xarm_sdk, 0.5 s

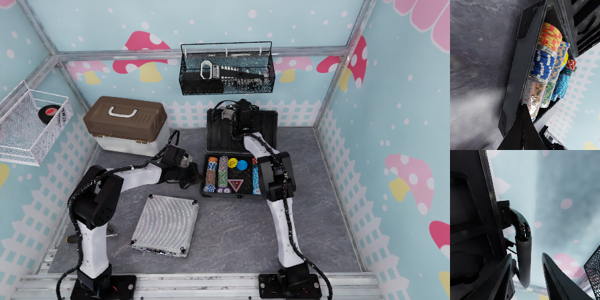R 691 -182 204, 98 -7 -18, 19 0 98, 49. L 394 -1 54, 23 -67 -71, 20 -68 70, 0. Camera -127 -100 892, 63 0 -78, -1 -100 -1
right.set_servo_cartesian([691.4, -181.8, 204.3, 100.7, 0.6, 86.0])
right.set_gripper_position(435)
left.set_servo_cartesian([394.0, -0.6, 53.8, 135.3, -1.3, 17.4])
left.set_gripper_position(0)

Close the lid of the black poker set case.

right.set_servo_cartesian([692.0, -180.4, 203.3, 100.9, 0.6, 86.5])
right.set_gripper_position(427)
left.set_servo_cartesian([382.3, 8.0, 34.2, 138.6, 0.7, 17.4])
